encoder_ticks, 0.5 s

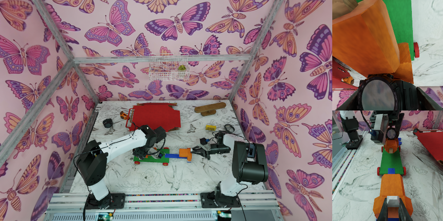R joints -9 94 45 -57 -71 -107, 230 -175 125, 5 95 -31, 100 -6 0, 15. L joints -49 103 78 -73 -24 62, 247 128 117, 22 36 -91, -92 39 -7, 73. Camera -107 -27 906, 63 0 -77, -1 -100 -1
1945,3113,2555,1402,1235,830,15,1491,3219,2935,1215,1773,2751,73

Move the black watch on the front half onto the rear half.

1945,3113,2555,1402,1235,830,14,1483,3241,3031,1092,1747,2726,33
